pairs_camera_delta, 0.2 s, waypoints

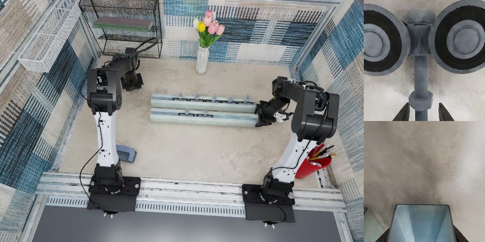R 357 -4 998, -28 48 83, -6 86 -51, 55. L -247 -162 1083, -8 34 94, 95 -26 17, 31. Camera 877, 2 -51 -86

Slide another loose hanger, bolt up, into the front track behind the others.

R: position x=+1 y=+4 z=+3 rotation rx=-0.5 ry=+0.3 rz=-0.3 grip=-10 | L: position x=+0 y=+0 z=+0 rotation rx=+0.0 ry=+0.0 rz=+0.1 grip=-5
